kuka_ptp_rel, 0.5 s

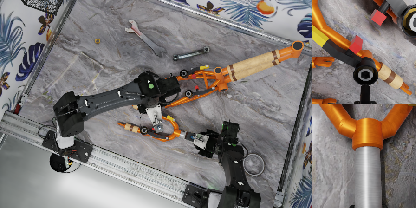R joints 8 80 30 -27 -35 -81, 211 -176 20, 9 60 -79, 99 1 13, 26. L joints -47 111 96 -73 -1 95, 256 33 117, 3 -1 -100, -61 79 -3, 11. Camera 15 -73 1181, 23 8 -97, 35 -94 0

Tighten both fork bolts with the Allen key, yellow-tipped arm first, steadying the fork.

R: GRIP(19.1)
L: PTP_REL {A1 0.19, A2 -0.35, A3 -0.33, A4 0.33, A5 0.31, A6 -1.74}
L: GRIP(0.0)
